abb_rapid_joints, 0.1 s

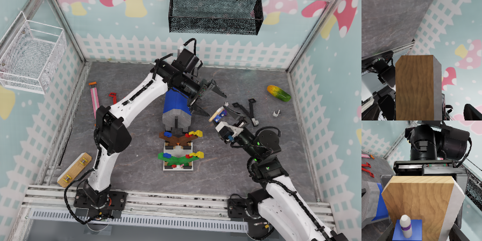R joints 22 41 24 20 -21 -44, 258 -136 287, 73 68 4, 47 -54 70, 56. L joints -38 124 128 -60 57 -74, 306 -119 272, -29 -84 -45, 45 -54 72, 90. Camera -145 -12 944, 49 2 -87, 6 -100 1
T_ROB_R: MoveAbsJ [22.0,40.9,24.0,20.0,-21.2,-43.6], vmax, fine, tool0;
T_ROB_R: g_MoveTo 55.6;
T_ROB_L: MoveAbsJ [-38.5,124.2,127.7,-59.8,57.3,-74.3], vmax, fine, tool0;
T_ROB_L: g_MoveTo 89.9;

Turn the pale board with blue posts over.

T_ROB_R: MoveAbsJ [21.7,40.9,24.2,19.6,-21.0,-43.6], vmax, fine, tool0;
T_ROB_R: g_MoveTo 14.8;
T_ROB_L: MoveAbsJ [-39.4,124.9,126.0,-56.0,56.3,-77.1], vmax, fine, tool0;
T_ROB_L: g_MoveTo 90.4;
